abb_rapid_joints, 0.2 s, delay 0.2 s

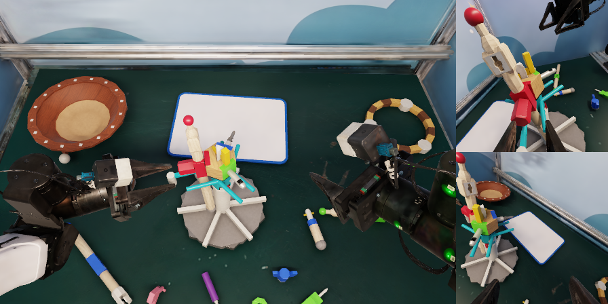R joints 26 44 46 -24 -8 -18, 259 -156 281, 77 52 -37, 62 -75 25, 69. L joints -9 80 24 56 66 16, 276 109 208, 26 -96 0, -93 -25 -28, 33. Camera 4 10 703, 54 -1 -84, -1 -100 1
T_ROB_R: MoveAbsJ [25.6,43.8,46.0,-23.8,-7.9,-18.5], vmax, fine, tool0;
T_ROB_R: g_MoveTo 68.9;
T_ROB_L: MoveAbsJ [-8.5,79.6,23.6,56.5,66.1,15.8], vmax, fine, tool0;
T_ROB_L: g_MoveTo 32.8;

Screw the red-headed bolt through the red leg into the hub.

T_ROB_R: g_MoveTo 69.9;
T_ROB_L: MoveAbsJ [-7.2,87.1,26.1,66.8,72.0,-0.5], vmax, fine, tool0;
T_ROB_L: g_MoveTo 32.0;
